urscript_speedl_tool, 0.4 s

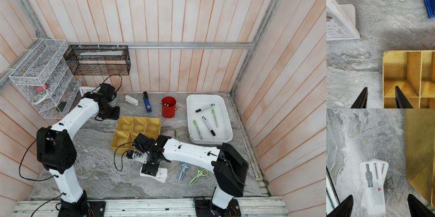R -68 781 297, -24 96 11, 18 -6 98, 80. L -273 733 544, 2 94 33, 100 1 -9, 40. Camera 878, 0 77 64, 100 0 0

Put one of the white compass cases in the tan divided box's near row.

speedl(in_tool([0.025, -0.007, 0.013, 0.07, -0.06, -0.08]), a=5) # right
rq_move(41) # right
speedl(in_tool([0.000, 0.000, 0.000, 0.00, 0.00, 0.00]), a=5) # left
rq_move(148) # left
